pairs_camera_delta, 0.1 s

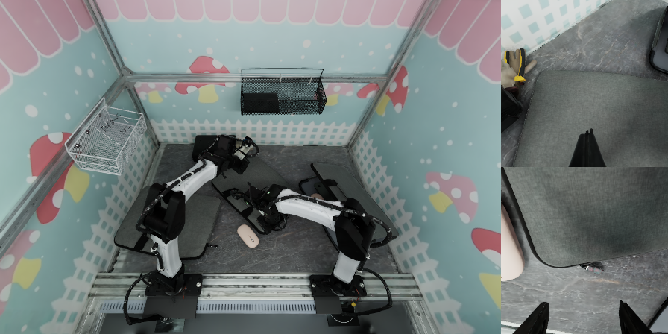R 92 235 848, 12 54 83, 81 -54 23, 59. L -18 -21 930, 52 0 86, 71 55 -43, 0. Camera 896, 2 -63 -78

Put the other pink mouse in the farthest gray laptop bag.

R: position x=-76 y=+6 z=-15 rotation rx=-5.6 ry=-7.6 rz=+0.0 grip=+18 | L: position x=+0 y=+0 z=+0
